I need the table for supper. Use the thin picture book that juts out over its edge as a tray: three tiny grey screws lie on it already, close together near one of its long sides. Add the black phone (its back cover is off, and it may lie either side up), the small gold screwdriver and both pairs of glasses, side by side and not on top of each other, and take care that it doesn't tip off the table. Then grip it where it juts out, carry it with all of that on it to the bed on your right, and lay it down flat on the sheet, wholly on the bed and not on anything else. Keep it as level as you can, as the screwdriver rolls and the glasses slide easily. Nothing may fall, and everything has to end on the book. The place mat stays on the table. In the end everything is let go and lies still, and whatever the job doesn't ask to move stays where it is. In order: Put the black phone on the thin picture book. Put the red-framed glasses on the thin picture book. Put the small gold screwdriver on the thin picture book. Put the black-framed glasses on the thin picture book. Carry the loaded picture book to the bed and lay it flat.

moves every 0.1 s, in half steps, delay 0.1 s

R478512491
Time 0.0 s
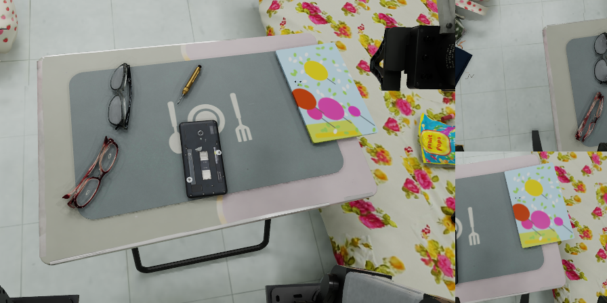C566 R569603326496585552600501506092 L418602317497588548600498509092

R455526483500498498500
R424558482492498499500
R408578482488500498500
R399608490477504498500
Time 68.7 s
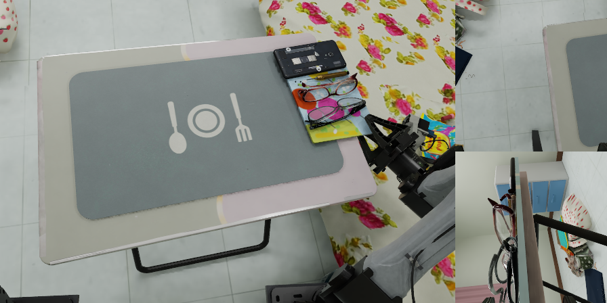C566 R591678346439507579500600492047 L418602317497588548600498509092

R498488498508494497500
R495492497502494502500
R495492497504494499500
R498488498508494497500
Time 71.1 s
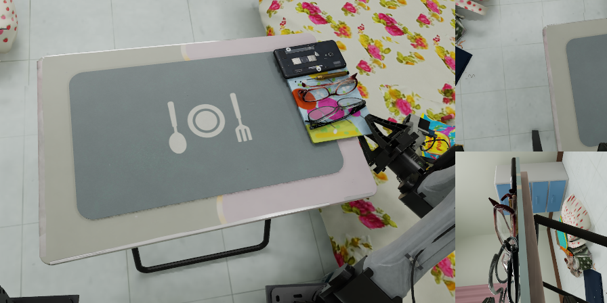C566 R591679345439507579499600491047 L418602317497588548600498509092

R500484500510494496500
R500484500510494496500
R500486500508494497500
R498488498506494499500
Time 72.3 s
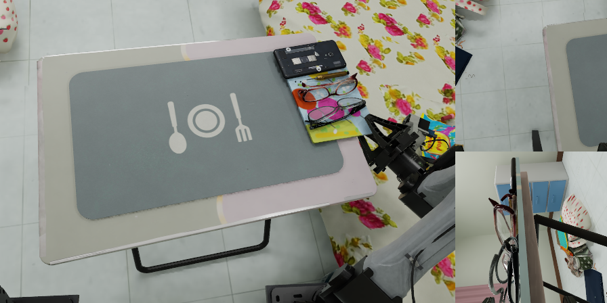C566 R591679346439507579500600491047 L418602317497588548600498509092

R500474500509494494490
R503458504511494494490
R503454504513494492488
R505452503515494492493
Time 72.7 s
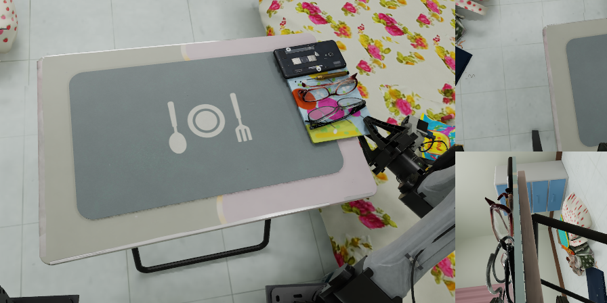C566 R591678346439507579499600490034 L418602317497588548600498509092

R502458502513494492466
R500466500509494494469
R500466500511494494491
R500476500509496494500
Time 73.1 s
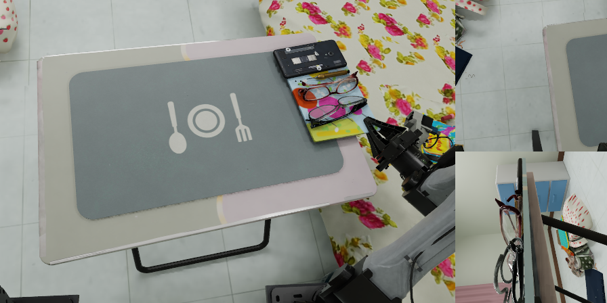C566 R591676346439507579500600492005 L418602317497588548600498509092

R498480498510496496500
R498482498506496497500
R493468493508490501496
R488450488516482497496
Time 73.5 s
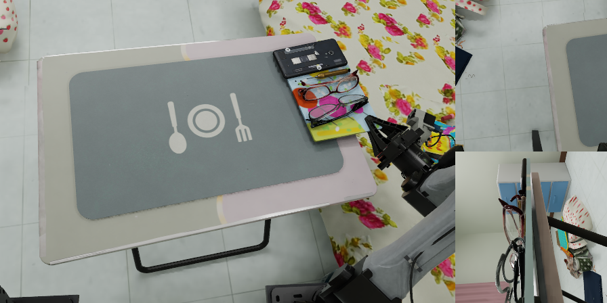C566 R591675346439506579501600493005 L418602317497588548600498509092

R523420506521494491496
R560394523524506484496
R579406538518514489496
R591424548510518498496
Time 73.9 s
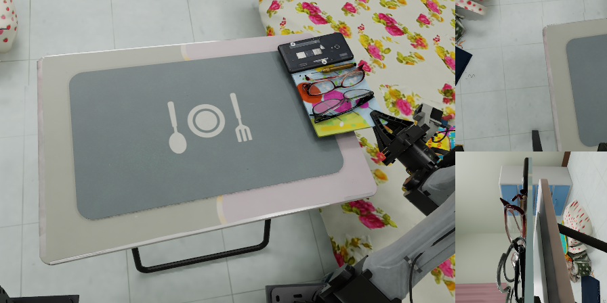C566 R596668349442504582507600500005 L418602317497588548600498509092

R584448545503518504496
R569464554501516506496
R563472563504514501496
R561472575508514499496
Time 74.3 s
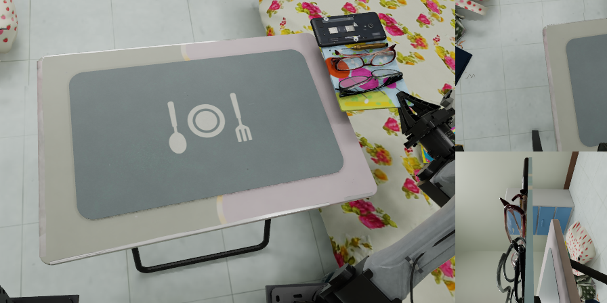C566 R608665357452503588503600498005 L418602317497588548600498509092

R543468556510510496496
R536470561510510496496
R539476569508510497496
R548478584509514494496
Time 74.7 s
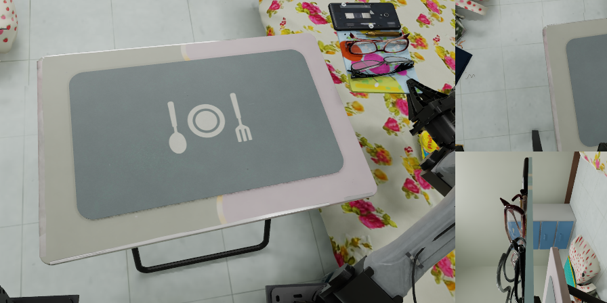C566 R614666367458502591501600498005 L418602317497588548600498509092

R541476564509512494496
R535478567511512492496
R532482576511512492496
R531486590513512492496
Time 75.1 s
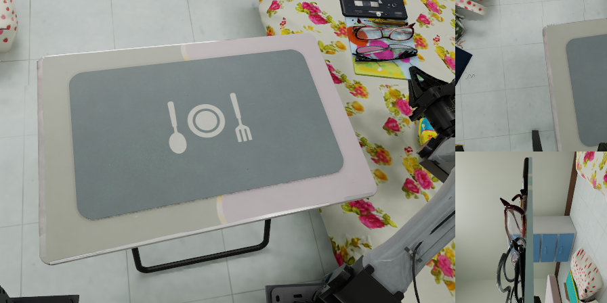C566 R618669377465502594500600497005 L418602317497588548600498509092

R523478571513510492496
R521482570513510492496
R518486574513510492496
R518492586513512490496
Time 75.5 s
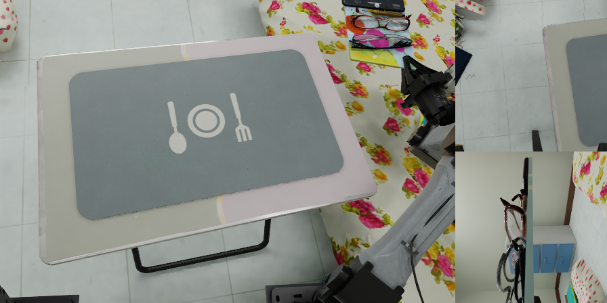C566 R620675388471502596499600498005 L418602317497588548600498509092

R513484567513510490496
R508486564512508488496
R507490568514508486496
R508498576516508483496
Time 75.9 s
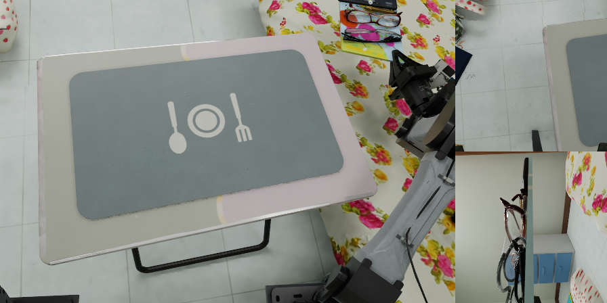C566 R619682396475504597498600496005 L418602317497588548600498509092

R505484556516506483496
R500490551514504486496
R500490551514504486496
R502484550514504484496
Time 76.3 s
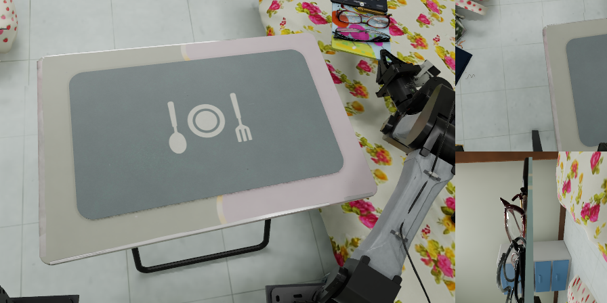C566 R617693403479505598498600494005 L418602317497588548600498509092

R501486542512502486496
R502482536512500486496
R503472534514500486496
R507466529514500486496
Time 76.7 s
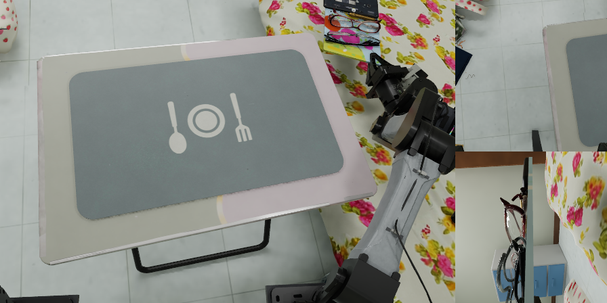C566 R615701406482509598497599490005 L418602317497588548600498509092

R506460527516498485496
R508454525516496485496
R508446523516496485496
R508438523518496485496
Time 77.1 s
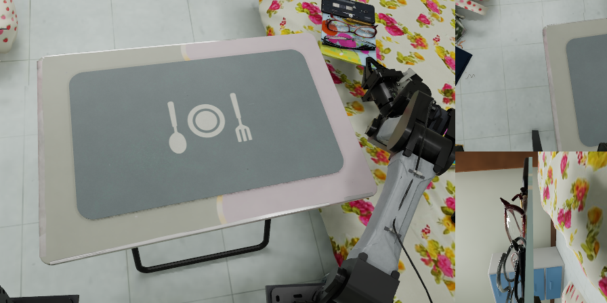C566 R615705406483511598496599488005 L418602317497588548600498509092

R505438521518496487496
R503442518517494489496
R500448514515494492496
R498452511513494492496
